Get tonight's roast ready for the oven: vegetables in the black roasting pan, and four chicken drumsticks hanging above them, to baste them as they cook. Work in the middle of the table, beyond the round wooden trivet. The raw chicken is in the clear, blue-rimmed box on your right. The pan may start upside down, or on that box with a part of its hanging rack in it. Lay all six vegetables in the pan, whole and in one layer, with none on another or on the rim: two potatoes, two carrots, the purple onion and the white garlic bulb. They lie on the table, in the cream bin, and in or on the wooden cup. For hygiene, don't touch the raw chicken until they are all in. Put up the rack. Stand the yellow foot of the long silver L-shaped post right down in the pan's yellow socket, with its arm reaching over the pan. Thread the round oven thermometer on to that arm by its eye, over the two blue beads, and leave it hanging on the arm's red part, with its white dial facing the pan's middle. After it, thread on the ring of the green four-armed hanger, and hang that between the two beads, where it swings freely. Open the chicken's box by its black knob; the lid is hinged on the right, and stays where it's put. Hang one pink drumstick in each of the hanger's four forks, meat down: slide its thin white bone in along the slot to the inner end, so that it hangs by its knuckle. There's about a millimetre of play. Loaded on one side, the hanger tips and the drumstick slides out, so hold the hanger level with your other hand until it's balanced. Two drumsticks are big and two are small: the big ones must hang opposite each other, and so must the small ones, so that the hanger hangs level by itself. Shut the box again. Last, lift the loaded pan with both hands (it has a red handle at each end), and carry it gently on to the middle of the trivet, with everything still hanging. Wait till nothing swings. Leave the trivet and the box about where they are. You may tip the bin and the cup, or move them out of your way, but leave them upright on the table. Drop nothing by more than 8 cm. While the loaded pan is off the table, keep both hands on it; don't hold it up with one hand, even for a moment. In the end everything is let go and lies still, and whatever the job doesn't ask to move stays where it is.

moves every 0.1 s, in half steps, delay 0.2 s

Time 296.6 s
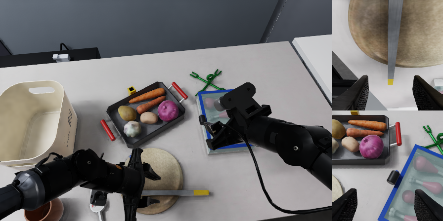C558 R534613311465573559585499552063 L495639275560580498501502600049

hold
hold
hold
L508508501
L514518502
L524530504502498500489
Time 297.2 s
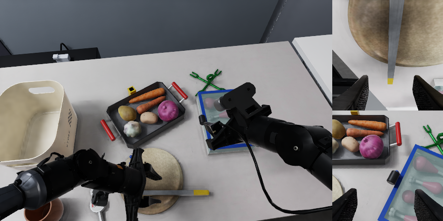C558 R534613311465573559585499552063 L495639275561579498500503600049

L528536504504498501489
L527534506506498501494
L519524505
L515520505
L514516502
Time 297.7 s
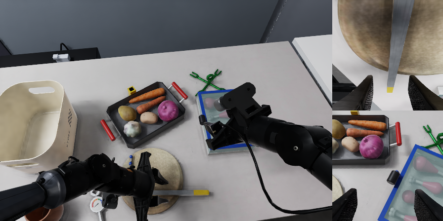C558 R534613311465573559585499552063 L500645275560580499498503600038

L514516502
L512514502
L510512502
L510512502
L510512502
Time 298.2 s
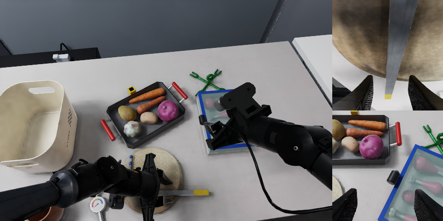C558 R534613311465573559585499552063 L503649275560580500498502600038

L506508501
L504504501
L500502500502502500462
L500500500502502500462
L500500500502502500477
